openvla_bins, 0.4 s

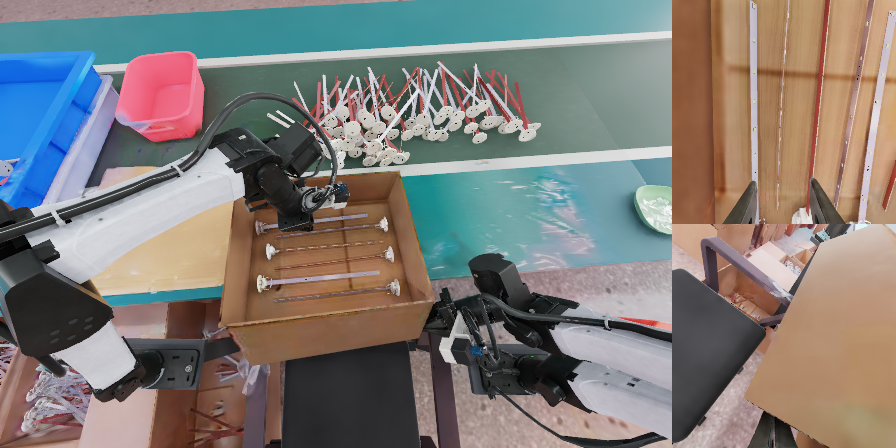R 176 221 524, -86 39 34, -45 -89 -12, 0. L -66 -8 555, 26 37 89, 17 89 -42, 35. Camera 613, -1 -37 -93

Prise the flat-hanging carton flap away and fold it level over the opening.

127 131 121 145 111 115 0 92 127 112 127 124 123 101
